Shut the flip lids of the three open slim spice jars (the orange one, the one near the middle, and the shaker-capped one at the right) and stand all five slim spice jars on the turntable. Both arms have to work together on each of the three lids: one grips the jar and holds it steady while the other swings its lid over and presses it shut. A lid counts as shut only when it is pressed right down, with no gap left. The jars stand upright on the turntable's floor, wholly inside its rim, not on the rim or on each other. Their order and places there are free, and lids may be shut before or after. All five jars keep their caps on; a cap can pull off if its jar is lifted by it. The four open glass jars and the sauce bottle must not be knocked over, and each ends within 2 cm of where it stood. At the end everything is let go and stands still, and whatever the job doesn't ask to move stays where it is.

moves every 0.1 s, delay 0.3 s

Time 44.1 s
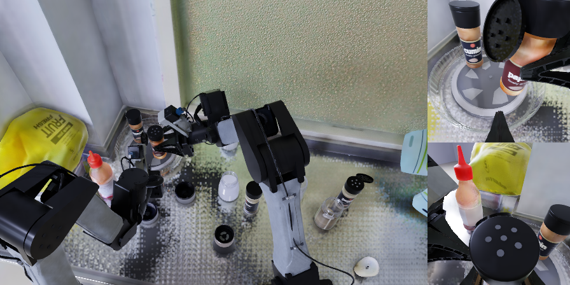C552 R460676388403524491489495599038 L457688378506539592600492497000

R508524498492502498490 L501498499
R508522498493502498490 L501498499
R508522498493502499490 L502498499
R507519498494501499490 L501499499
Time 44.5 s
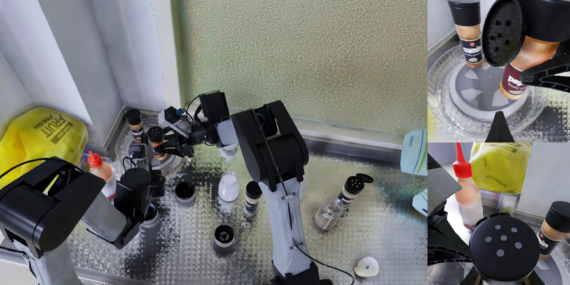C552 R460677388404525491489496599038 L457689379504538592600492499000

R505514498495501499490
R502505498
R501502498
R501502498
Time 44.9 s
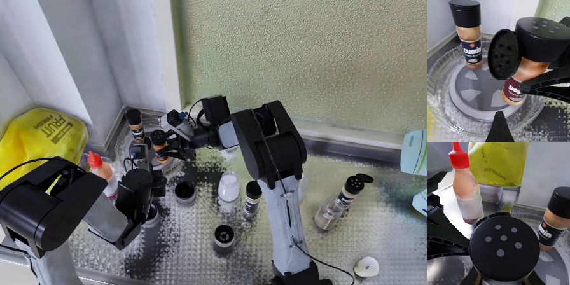C552 R461681388404525491491499600038 L457688379503537593600492500000

R501502499
R500502499
R500502500
R500502500
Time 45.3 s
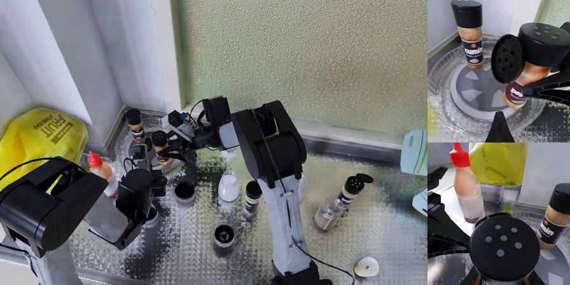C552 R462682388404525491490501600038 L457688379502537593600491501000

R500502500
R500502500
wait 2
R500502500
hold
L501500506
L501500513
L502499518
L502499518
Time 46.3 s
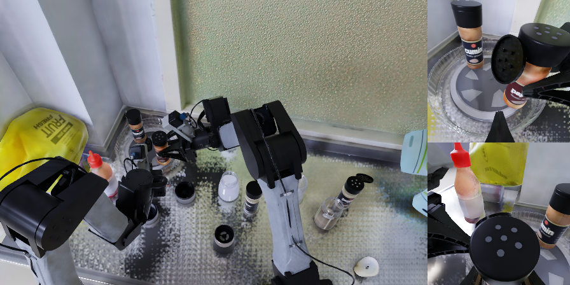C552 R462682388404525490490501600038 L457688379502537593600491501000

L498499516
L496500511
L497500510
L497501510
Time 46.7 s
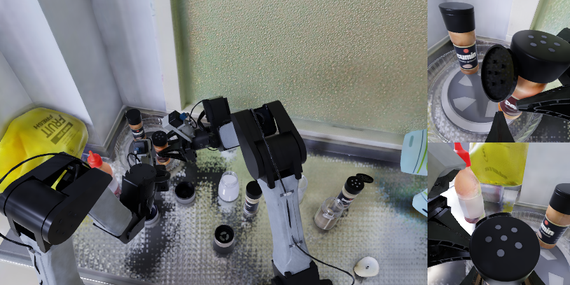C552 R462682388404525490490501600038 L459688383503536593600490500000

L497500512
L496500513
L497499512
L497499509
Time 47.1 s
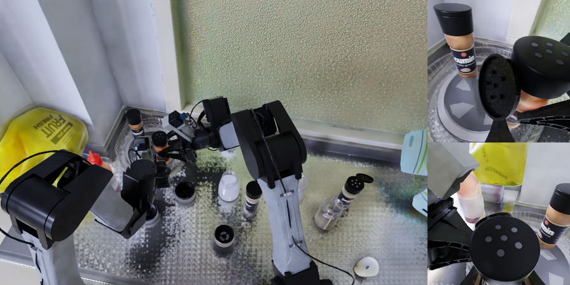C552 R462682388404525490490501600038 L459688385503536593599490500000

L498499506
L498499505
L498499505
L498499505
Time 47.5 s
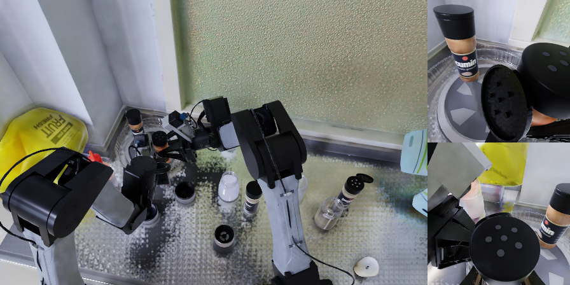C552 R462682388404525490490501600038 L459688388502536593600490502000

L499499504
hold
hold
hold
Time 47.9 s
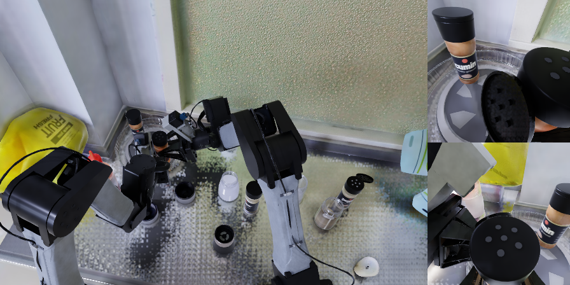C552 R462682388404525490490501600038 L459688388502536593600491501000

hold
L498495499
L496489498
L494482498500500500500
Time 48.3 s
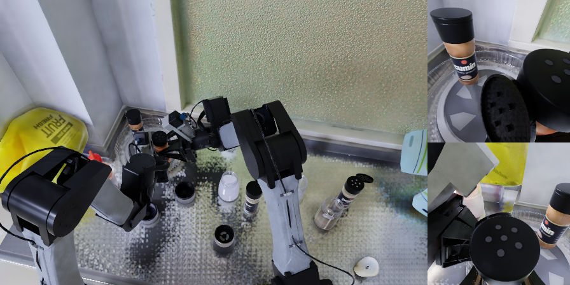C552 R462682388404525490490501600038 L459688389503537593600491501000

L494472499
L492470499503500498500
L491473497502500498500
L490472497502500498500
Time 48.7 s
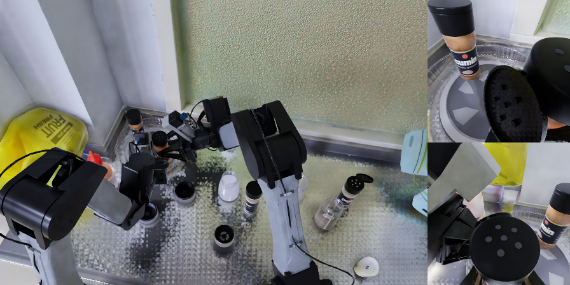C552 R462682388404525490490501600038 L457688388503541591600493500000

L490469497503499498500
L492466498504499497500
L494464499505500497500
L495466499505500497500
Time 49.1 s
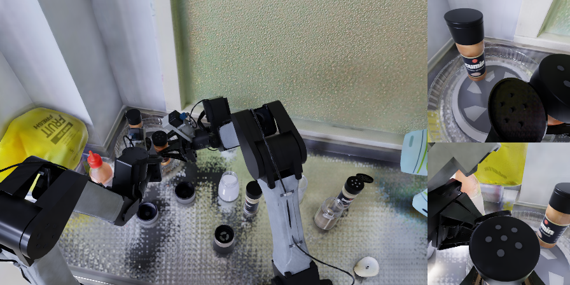C552 R462682388404525491491501600038 L454685386503546589600494500000

L496469499504500498500
L498469500503500498500
L499467502504500498500
L502466504504500498500
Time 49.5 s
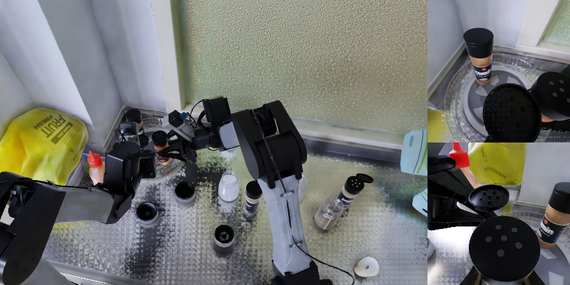C552 R462682388404525491491502600038 L452679385503546589600493501000

L504467504504499498500
L506468504504499498500
L508468503504499498500
L510470503504499498500
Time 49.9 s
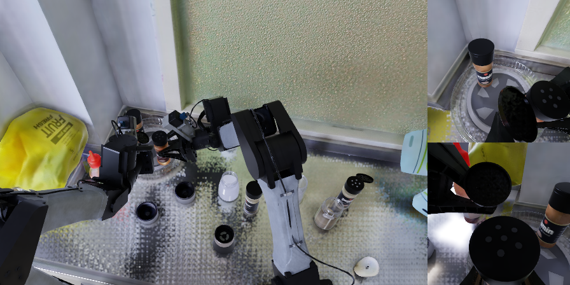C552 R462682388404525491491501600038 L452674385503547588600493500000

L513471503504499498500
L516473504503498497500
L516475504503498497500
L517478505503497497500
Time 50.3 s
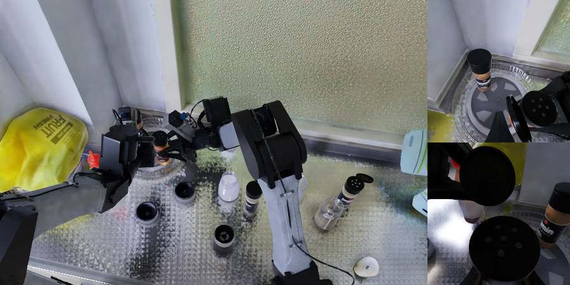C552 R462682388404525491491501600038 L453669386503549587600494500000

L518484504502497498500
L518492504501497498500
L516499503500497498500
L510500502500497498500
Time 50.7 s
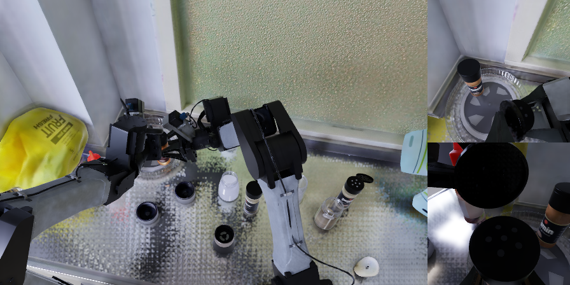C552 R462682388404525491491501600038 L458663388504549587600494499000

L507501501501497499500
L505501501501497499500
L506503501501498499500
L505502501502498498500
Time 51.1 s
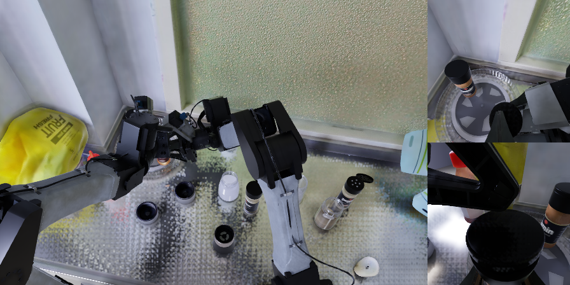C552 R462682388404525491491501600038 L463664389504551586600493499000

L505502501503498498500
L504505499502498498500
L503507497
L502507495
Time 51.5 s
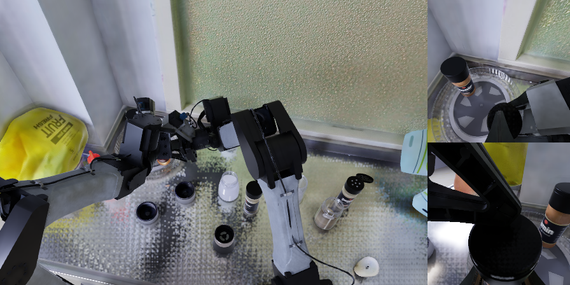C552 R462682388404525491491501600038 L463666390504551586600493500000

L501505495
L501505495
L501505494
L500506495
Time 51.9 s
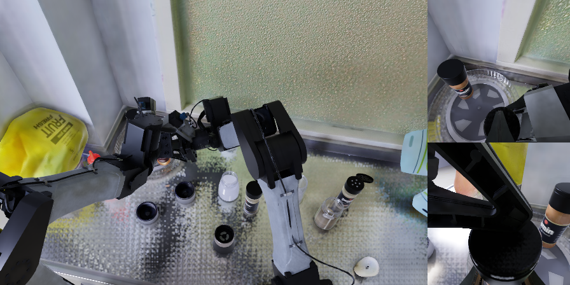C552 R462682388404525491491501600038 L464666391504550587600492500000

L498506495
L498505497
L498505497
L498504497
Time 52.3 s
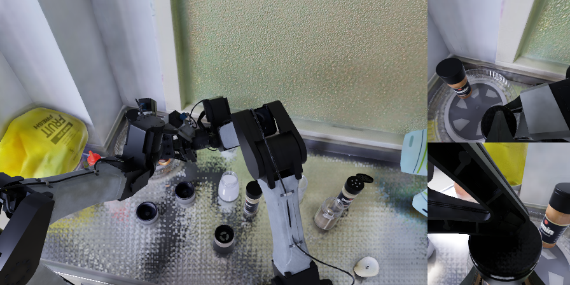C552 R462682388404525491491501600038 L465666390503549587600491501000

L499504497
L499504497
L499504498
L499504498
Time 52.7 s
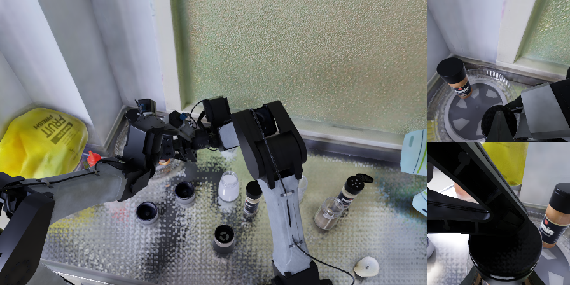C552 R462682388404525491491501600038 L465666390503548587600491502000

L499504498
L499503498
L499503498
L499503499
L500503499
L500503499
L500503499
L500502499
L500502500
hold
L500503500
L500504500
L500505499
L500506499
L500505499
L500505499
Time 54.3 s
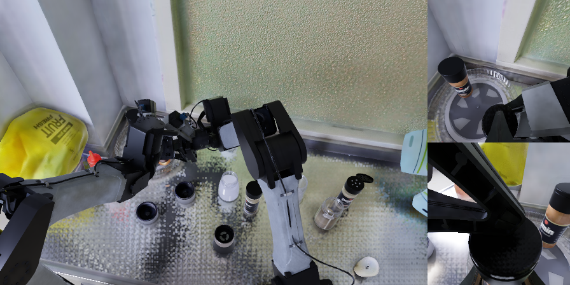C552 R462682388404525491491501600038 L464666390503548588600491502000

L500505499
L500505499
L500505499
L500505499
L500505500
L500505499
L500505499
L500505500
L500504500
L500504500
L500504500
L498496498
L495487496
L494480483
L496474473
L498475480504500498500
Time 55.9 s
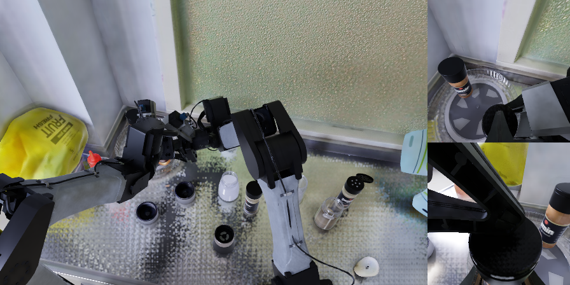C552 R462682388404525491491501600038 L464666389503549587600491502000

R499495501 L500471480506501497500
R498489503500502500490 L499461478510502496500
R496485504 L498455474511503496500
R493482508499505500490 L498455473511504497500
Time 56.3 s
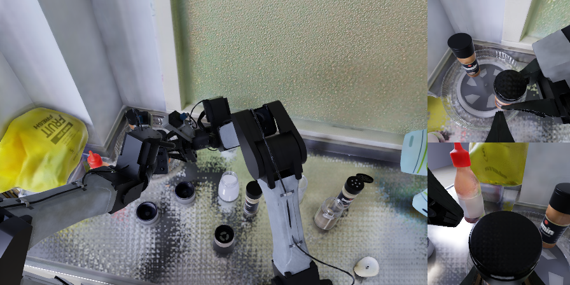C552 R462682388404525491491501600038 L461670379501558581600497500000

R489479511500508500490 L496459472511505498500
R485476513502510500490 L495463470510505499500
R480477507502511501490 L495463470511506499540
R478478502502512501490 L495463470511507500540
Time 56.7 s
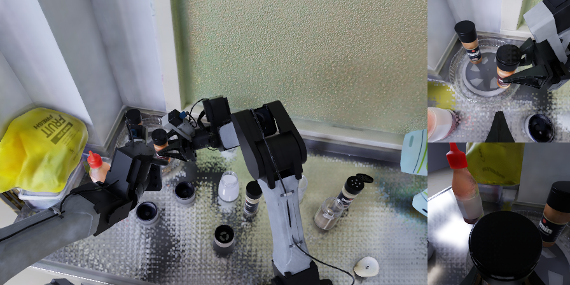C552 R461682389404525493494503600038 L459668366505559580600498495000

R482478499501509501490 L497464482511505499540
R475481499500509502490 L501465496511503497523
R469484499502510502490 L502469505510500496512
R472484498502507502490 L502472506509500496500
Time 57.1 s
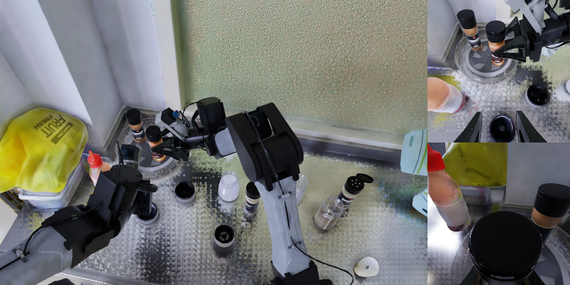C552 R457682392404527505506502600038 L457666352510560579599502486045

R474486499501506503490 L503472507509500496500
R478487501501506503490 L503471507510500496500
R477489500501505503490 L503471507510499496500
R478490498501503503490 L503473507509499496500
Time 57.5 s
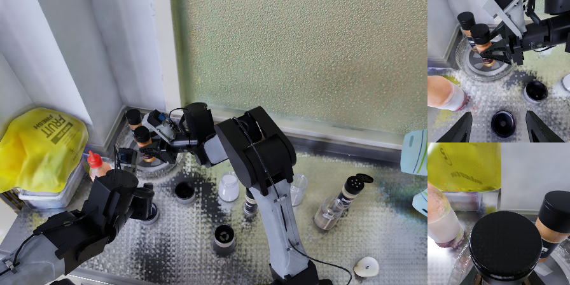C552 R450682392406529516517502599038 L456666351511559580599503485062

R482490498502502503490 L502479505506499497500
R485492498502500503490 L502483505504499498500
R486495497 L503485504504500498500
R487498497501499502490 L502489503502500498500
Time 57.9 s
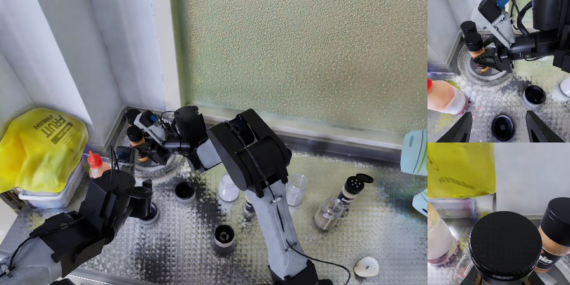C552 R446682392407528522524502597038 L456663351511556582599502485062

R487500496 L501495501
R486502496 L501497501
R488502496
R489502495
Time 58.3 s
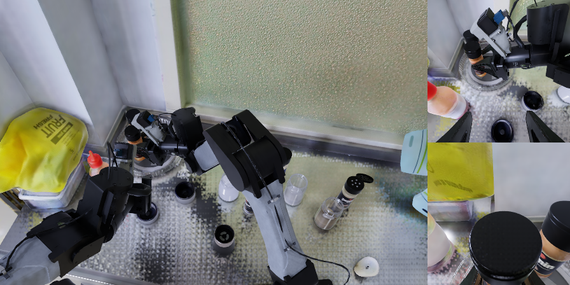C552 R444682393407527525527501596038 L457659352512552584599501485062

R491502494 L500502499
R491502494 L500502499
R491502494
R491502494
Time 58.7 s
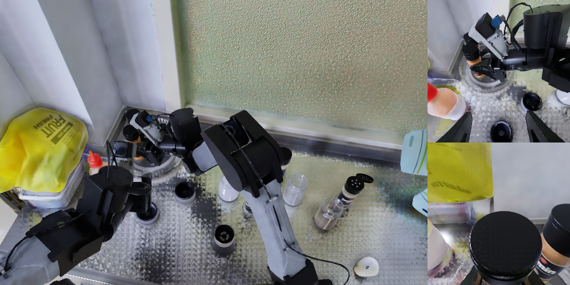C552 R442682393407526526527501596038 L457658353512552585599501485062

R493502494
R495502494
R496502495
R497502495
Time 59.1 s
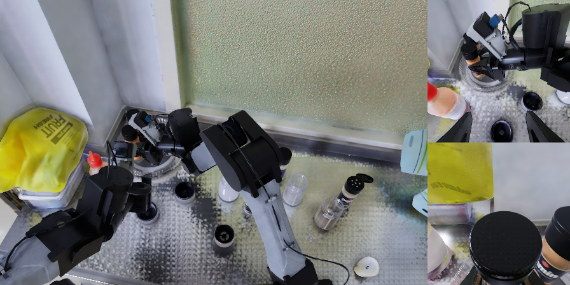C552 R441682393407526526527500596038 L457658353512552584599501485062

R497502495
R498502495
R498502495
R498502495
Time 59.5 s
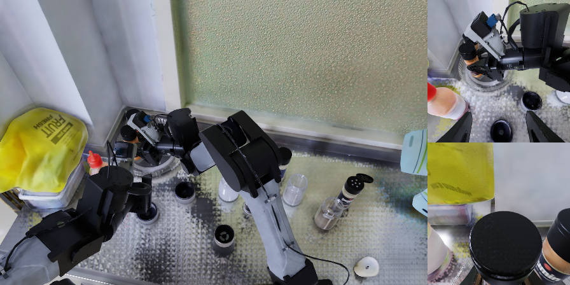C552 R441682393407526526527500596038 L457658352512552584599501485062

R498502496
R498501496
R499502496
R499501497
R500501497
R500501497
R499501497
R500501497
R500501497
R500501497
R500501497
R500501497
R500501498
R500501498
R500501498500500500522
R500501498500500500522
R501502499500500500519
R501483509504502503500
R502479512506503503500
R502479512506503503500
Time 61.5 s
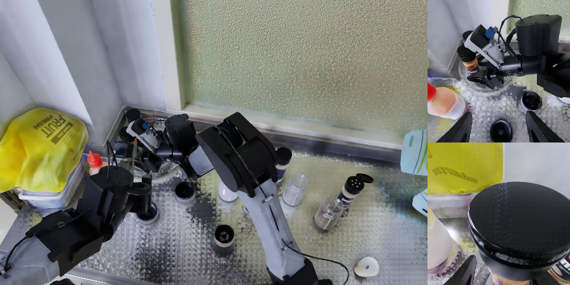C552 R440688389407530522524504597058 L457658352512552584599501485062

R511476509505502503500
R519473506505502502500
R528470500505502502500
R533468497504502501500
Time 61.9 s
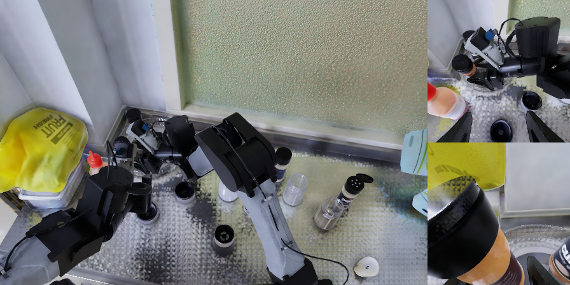C552 R440688389407530521524505597058 L457658352512552584599501485062

R537470492502504498500
R538473488500506495500
R539473487500508494500
R529477494503507496500
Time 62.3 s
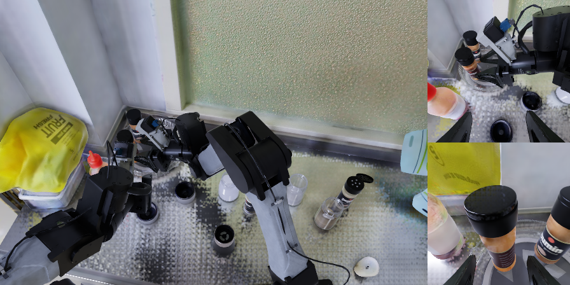C552 R448683388408530524527504596058 L457658352512552584599501485062

R531479497503509496500
R536484494500510494500
R542482491499511492500
R533480497502509494500
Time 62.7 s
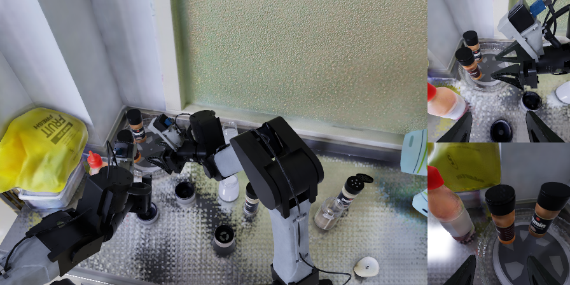C552 R459677383411536528532506595058 L457658352512552584599501485062

R532479498503510495500
R537484494500511493500
R543485491499512492500
R533483497502509495500
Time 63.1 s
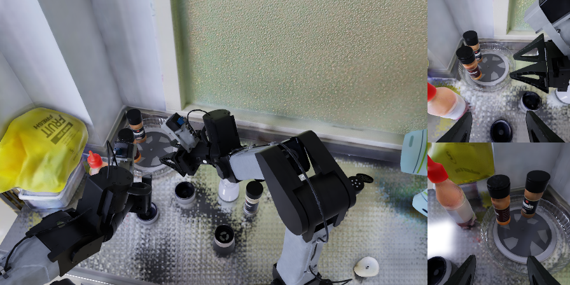C552 R470673379417544534541507591058 L457658352512552584599501485062

R533484497502509495500
R537488492499510493500
R543486490499512493500
R533484496502509495500
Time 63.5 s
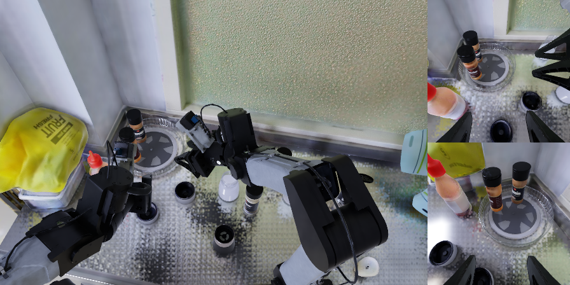C552 R481669376424551539549507587058 L457658352512552584599501485062

R534487496501509495500
R537491492499510494500
R542486491499511493500
R533486495502508495500
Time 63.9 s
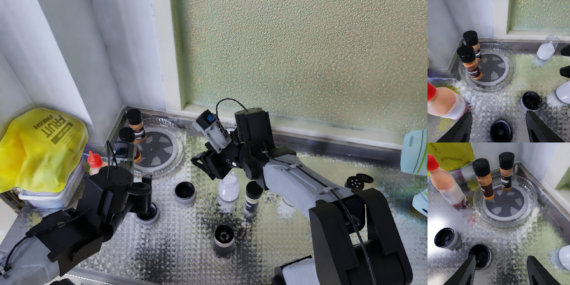C552 R491665372430557544558507581058 L457658352512552584599501485062

R533486497502508495500
R536485495501509495500
R542482494502510494500
R532479499505507496500
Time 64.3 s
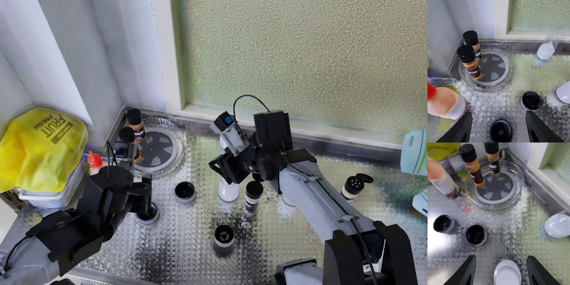C552 R504664368439564547567509574058 L457658352512552584599501485062

R532478500506506496500
R535480497504507496500
R540480494504507496500
R529479497506504497500
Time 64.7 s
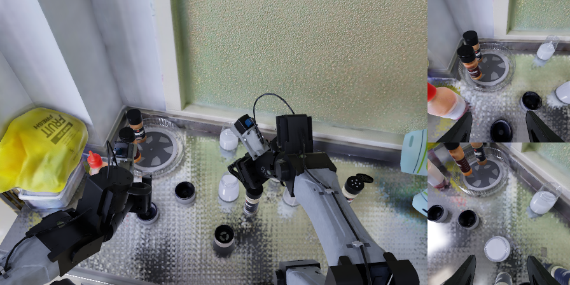C552 R516663364448569549574509566058 L457658352512552584599501485062

R529480497507503497500
R532482494506503498500
R538483492506504498500
R527483496507501498500
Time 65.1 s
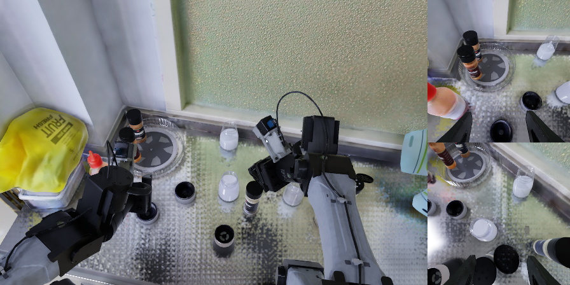C552 R528662361456573553581507558058 L457658352512552584599501485062

R527484495508499497500
R531485493508500498500
R537487491508501497500
R527488496508499497500
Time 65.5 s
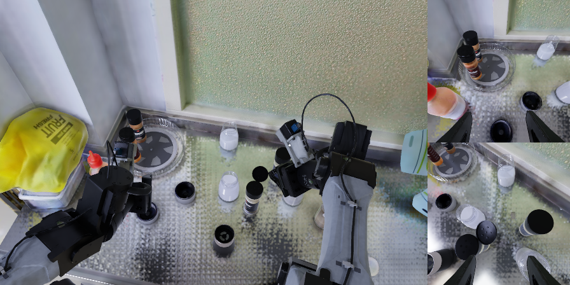C552 R540661357461573555586507551058 L457658352512552584599501485062

R528490496509498497500
R532491493509498498500
R538492491509499498500
R529491495509497496500
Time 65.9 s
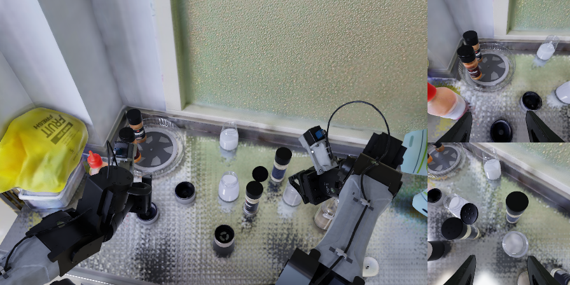C552 R551661353464573559589507546058 L457658352512552584599501485062

R529491495511496495500
R533493493510497497500
R540496491510498497500
R531495494510497496500
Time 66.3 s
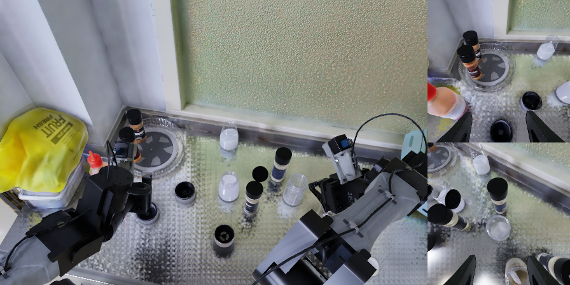C552 R562662349465571562590507543058 L457658352512552584599501485062

R532495493511497495500
R534496492510498496500
R538498491510499496500
R532498492509498496500
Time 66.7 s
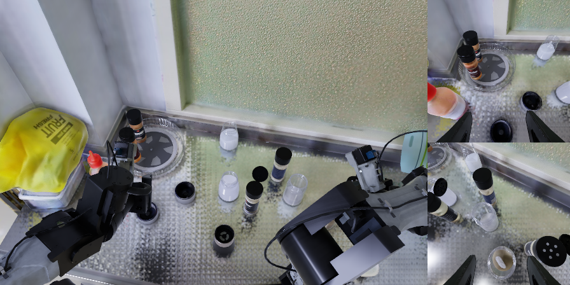C552 R572663345465567565591507542058 L457658352512552584599501485062

R527497493509498495500
R524497495508498495500
R521497496507499496500
R518496497506499497500
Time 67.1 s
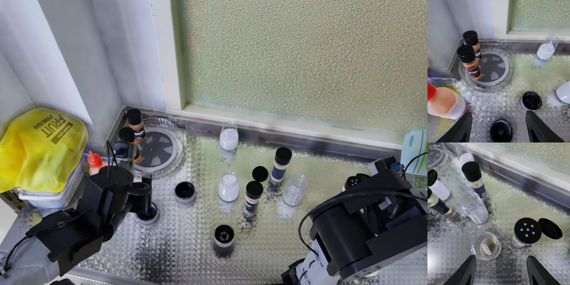C552 R582665342464563569591506542058 L457658352512552584599501485062

R516495498505500498500
R515495498505500498500
R514496498504501498500
R514497498504501498500
